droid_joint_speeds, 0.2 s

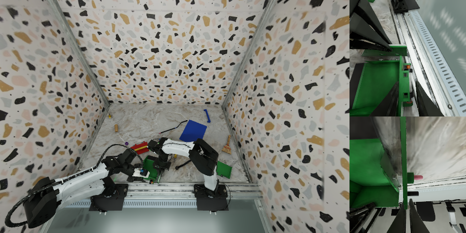R joints 61 109 74 -63 -30 74, 80 7 55, -49 14 -86, -28 -96 0, 7. L joints -44 53 20 -32 40 53, 58 100 58, -21 -69 -70, -96 27 3, 33. Camera -133 -52 872, 64 -3 -76, 0 -100 4

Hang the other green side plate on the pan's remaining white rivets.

[0.00, 0.00, 0.00, 0.00, 0.00, 0.00, 0.99, -0.01, -0.01, 0.00, 0.00, -0.03, -0.03, 0.64]
